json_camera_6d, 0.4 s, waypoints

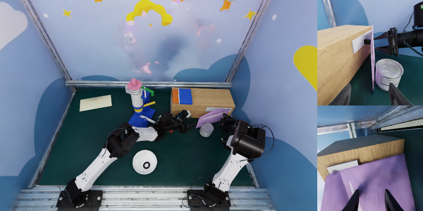R 410 75 989, 3 -57 82, -17 80 57, 39. L 199 94 941, 94 -18 29, 32 74 -59, 58. Camera 880, 2 -63 -77
{"right": {"position": [0.410, 0.075, 0.989], "rotation": [0.985, 0.153, 0.076, -0.169, 0.804, 0.569], "gripper": 0.039}, "left": {"position": [0.199, 0.094, 0.941], "rotation": [0.103, -0.651, -0.752, 0.322, 0.737, -0.594], "gripper": 0.058}}

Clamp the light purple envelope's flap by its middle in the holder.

{"right": {"position": [0.410, 0.072, 0.987], "rotation": [0.987, 0.147, 0.069, -0.160, 0.797, 0.582], "gripper": 0.040}, "left": {"position": [0.224, 0.093, 0.949], "rotation": [0.101, -0.655, -0.749, 0.338, 0.731, -0.593], "gripper": 0.053}}
